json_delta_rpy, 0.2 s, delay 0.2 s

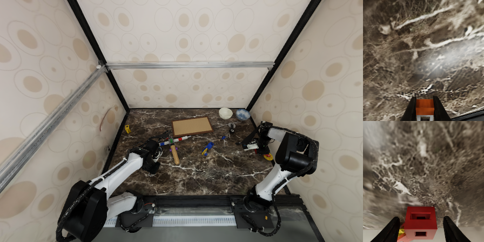R 307 -483 22, -2 -24 -97, 100 -9 0, 56. L 179 235 55, 6 -3 -100, -43 -90 0, 23. Camera -55 64 799, 63 -1 -77, -1 -100 0

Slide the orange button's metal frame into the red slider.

{"right": {"position": {"x": -0.3, "y": -0.2, "z": -0.1}}, "left": {"grip": 0.00}}
